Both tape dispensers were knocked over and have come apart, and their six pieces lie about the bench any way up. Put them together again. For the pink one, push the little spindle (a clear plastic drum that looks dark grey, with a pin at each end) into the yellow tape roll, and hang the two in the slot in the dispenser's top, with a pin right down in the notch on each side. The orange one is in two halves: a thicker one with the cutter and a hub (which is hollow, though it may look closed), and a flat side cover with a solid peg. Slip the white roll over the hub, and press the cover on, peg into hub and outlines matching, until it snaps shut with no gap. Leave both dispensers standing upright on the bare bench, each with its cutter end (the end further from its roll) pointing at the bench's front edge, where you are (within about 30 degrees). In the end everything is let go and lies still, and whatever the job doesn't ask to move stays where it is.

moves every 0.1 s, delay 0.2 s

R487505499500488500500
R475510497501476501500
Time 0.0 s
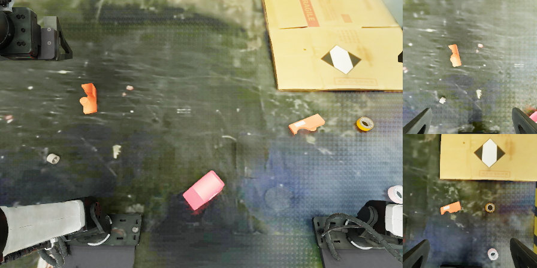C563 R605573326498589546600501502094 L429574331500589546600499501094

R456521491500461503500
R442525487502451505500
R431527482505443507500
R427527481507440510500
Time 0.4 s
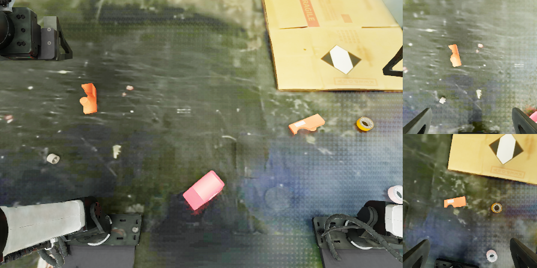C563 R599581325488591539597503523094 L429574331500589546600499501094

R426528481509439512492
R426529481510439515492
R426530481512439518495
R426530481512440521500
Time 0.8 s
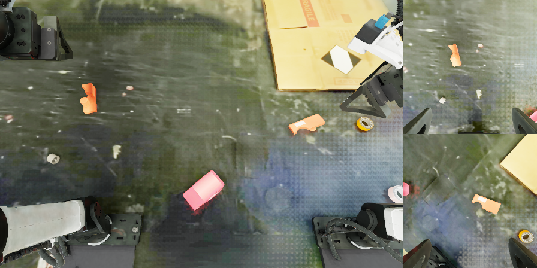C563 R578594318462590522568512572089 L429574331500589546600499501094

R425533480511441524500
R424535479510442526500
R425535476509445529500
R426533475508447532500
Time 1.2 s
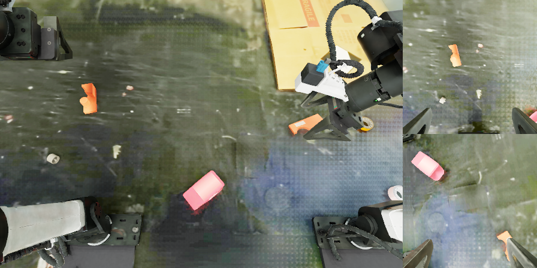C563 R557608312442581496513514598087 L429574331500589546600499501094

R428535476504454531500
R430536478501460530500
R439530479499471525500
R447521482500480521500
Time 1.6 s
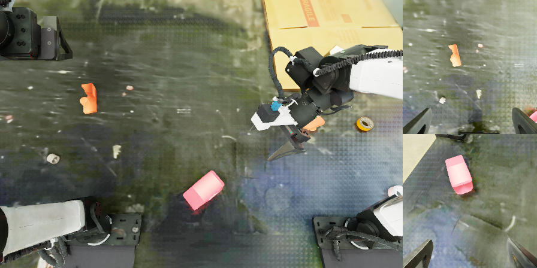C563 R535624304436567463458510590087 L429574331500589546600499501094

R461507483500488516500
R472501482498493511500
R484497487496497508500
R492497490494499505500
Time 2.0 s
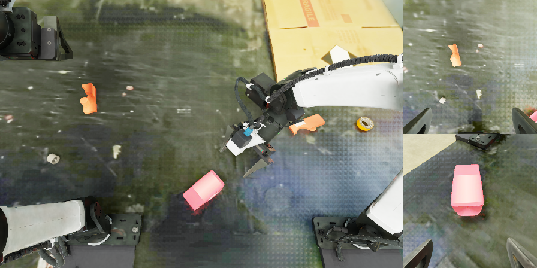C563 R521635298437559449438501578087 L429574331500589546600499501094

R497497492493501503500
R498496492492501502500
R499496491491501501500
R499496491491501501500
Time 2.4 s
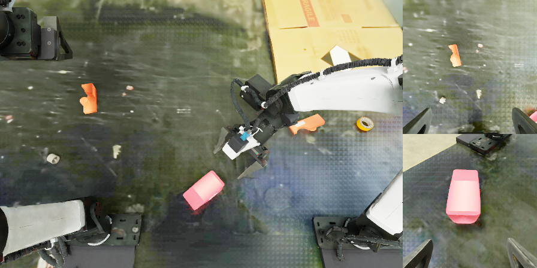C563 R518635297436558450436496577087 L429574331500589546600499501094

R500497491492500500500
R501498493494500499500
R502499494495500499500
R501499496497500499500
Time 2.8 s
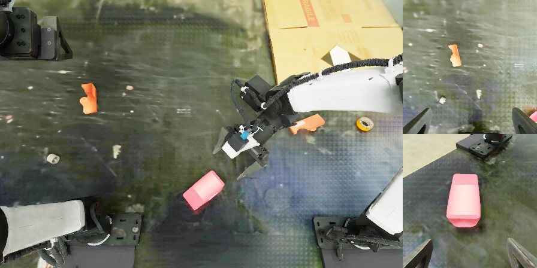C563 R518634296434555448437498577087 L429574331500589546600499501094

R501500497
R501501498
hold
hold
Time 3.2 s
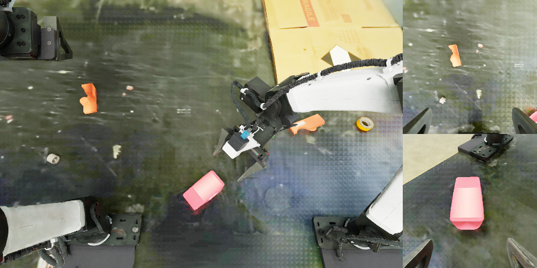C563 R518634295435553446437501577087 L429574331500589546600499501094

hold
R494505498502501499500
R487509497504502499500
R482512493505501499500
R479512494507501500500
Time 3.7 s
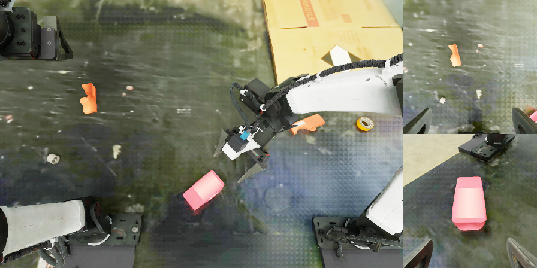C563 R518635293435553445437503577087 L429574331500589546600499501094

R478512497508502501500
R480512500508502501500
R483508506508503502500
R485507508508503502500
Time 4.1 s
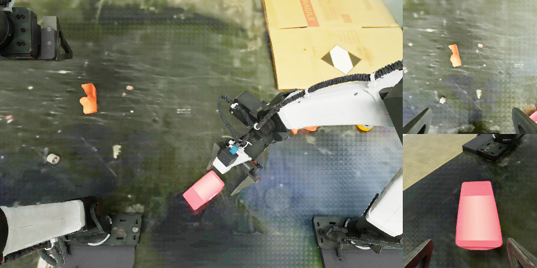C563 R513639286438554443436506576087 L429574331500589546600499501094

R487508507507503502500
R487509505507502502500
R488508506507501502500
R490507507507501502500
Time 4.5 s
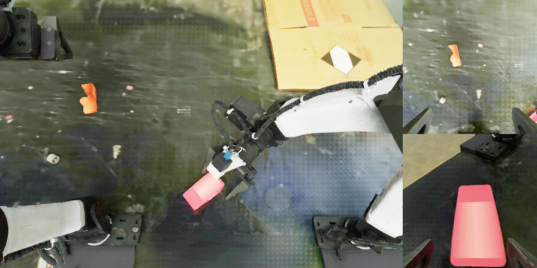C563 R510640285437554444437506577087 L429574331500589546600499501094

R491507506507501501500
R491507504507501501500
R492508504506501501500
R493507506506501501500
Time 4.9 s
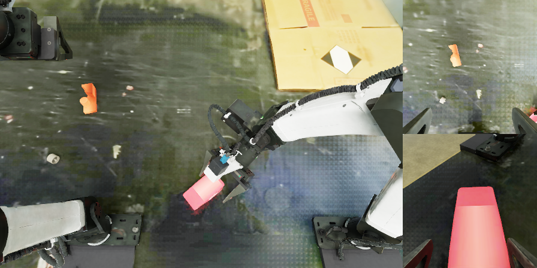C563 R509642283437554444436506577087 L429574331500589546600499501094

R493505509507501502500
R494503510507501502500
R494503510507501502500
R494503510507501502500
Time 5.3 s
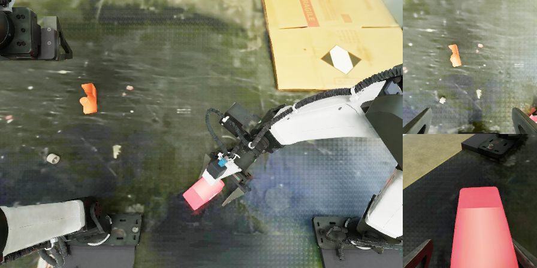C563 R508643282438554443436507577087 L429574331500589546600499501094

R494503510507501502500
R495502508506501502500
R496501506504501501500
R498500504
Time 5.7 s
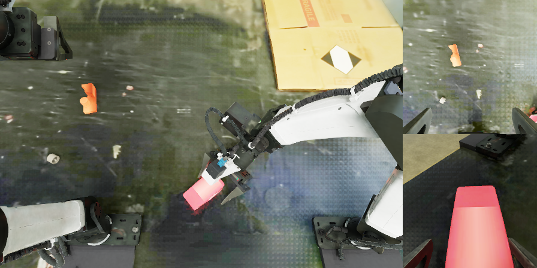C563 R507644283437555445436504577087 L429574331500589546600499501094

hold
hold
hold
hold
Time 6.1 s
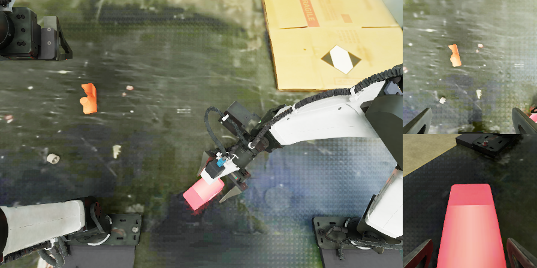C563 R507644284437556447437502577087 L429574331500589546600499501094

R500499500500500500460
R500499500500500500460
R500499500500500500460
R500499500500500500460
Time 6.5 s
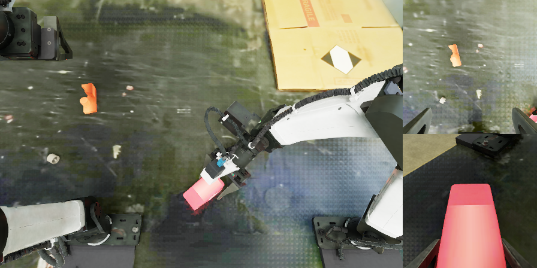C563 R507644284437556447437502577060 L429574331500589546600499501094

R500499500500500500460
R500499500500500500460
hold
hold
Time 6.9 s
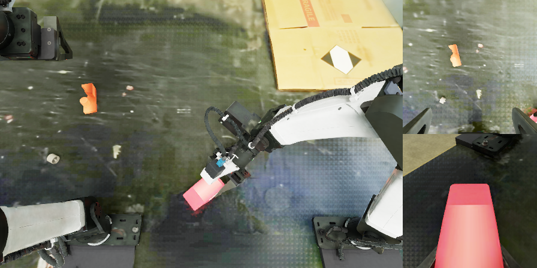C563 R507644284437556447437501578051 L429574331500589546600499501094

R499487500
R499476501499501500490
R501464507488512493490 L508498506507506501500
R501452514478522488490 L516496512513512503500
R500448521465533483490 L537501508520522504500
R500449527456541479490 L556500503526531504500
R501453526448544477490 L573504495530540502492
